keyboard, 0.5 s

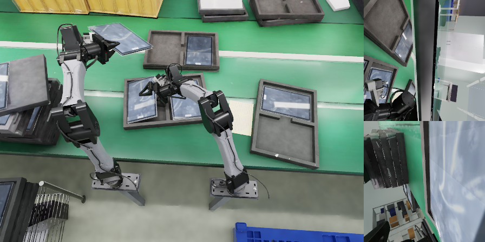R -160 871 590, -89 44 -10, 44 90 1, 91. L -263 635 698, 67 33 67, 19 -94 27, 9. Camera 963, 1 88 47, 100 -1 0

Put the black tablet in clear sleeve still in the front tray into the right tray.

R> f3 x2 L> x9
